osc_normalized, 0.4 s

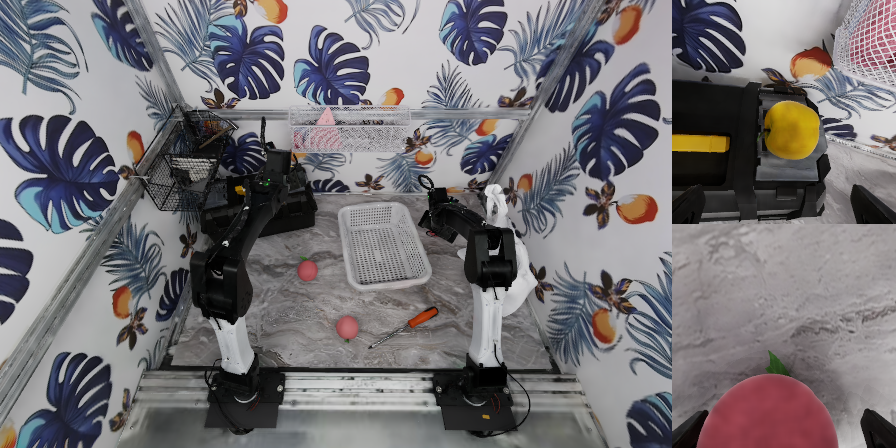R 538 -329 29, 40 -30 -86, -60 -80 0, 94. L 545 238 285, 85 11 -51, 24 -95 18, 94. Camera -142 59 878, 64 1 -77, 1 -100 0

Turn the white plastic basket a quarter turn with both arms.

[-0.085, 0.047, 0.186, 0.013, 0.115, 0.190, -1.00, -0.275, -0.248, -0.198, 0.098, 0.124, 0.025, -0.88]
